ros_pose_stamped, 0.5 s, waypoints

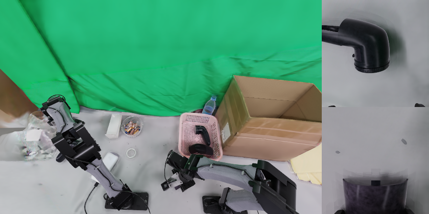R 95 -23 14, -5 12 -99, 88 47 1, 57. L 269 545 124, -10 14 -99, 97 -21 -12, 75. Camera -66 78 817, 63 1 -78, 4 -100 1
right_pose: {position: {x: 0.0951, y: -0.0234, z: 0.0141}, orientation: {x: -0.513, y: -0.856, z: -0.040, w: 0.052}}
right_gripper: {position: 0.0568}
left_pose: {position: {x: 0.2685, y: 0.5446, z: 0.1243}, orientation: {x: -0.777, y: -0.624, z: -0.007, w: 0.085}}
left_gripper: {position: 0.0748}

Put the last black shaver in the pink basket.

right_pose: {position: {x: 0.0915, y: -0.0287, z: 0.0110}, orientation: {x: -0.514, y: -0.856, z: -0.024, w: 0.053}}
right_gripper: {position: 0.0515}
left_pose: {position: {x: 0.2656, y: 0.5482, z: 0.1208}, orientation: {x: -0.771, y: -0.629, z: 0.001, w: 0.097}}
left_gripper: {position: 0.0760}
